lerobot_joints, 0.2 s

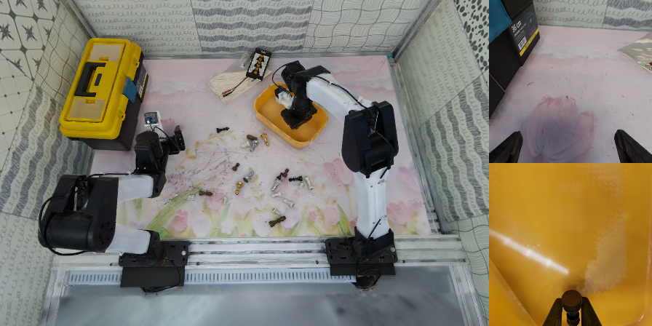R joints 21 131 106 -63 1 -12, 417 -145 26, 1 -1 -100, 54 -84 1, 16. L joints -6 89 21 43 -11 -3, 378 293 76, 89 7 -44, 8 -100 0, 84. Camera -36 24 838, 36 1 -93, -1 -100 -2
{"right_j1.pos": 20.8, "right_j2.pos": 131.2, "right_j3.pos": 106.0, "right_j4.pos": -63.2, "right_j5.pos": 0.9, "right_j6.pos": -11.6, "right_grip.pos": 18, "left_j1.pos": -6.2, "left_j2.pos": 89.4, "left_j3.pos": 20.5, "left_j4.pos": 43.1, "left_j5.pos": -10.6, "left_j6.pos": -3.3, "left_grip.pos": 100}

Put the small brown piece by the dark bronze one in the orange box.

{"right_j1.pos": 20.0, "right_j2.pos": 131.8, "right_j3.pos": 106.7, "right_j4.pos": -64.4, "right_j5.pos": 0.6, "right_j6.pos": -12.5, "right_grip.pos": 30, "left_j1.pos": -6.2, "left_j2.pos": 89.4, "left_j3.pos": 20.5, "left_j4.pos": 43.1, "left_j5.pos": -10.6, "left_j6.pos": -3.3, "left_grip.pos": 100}
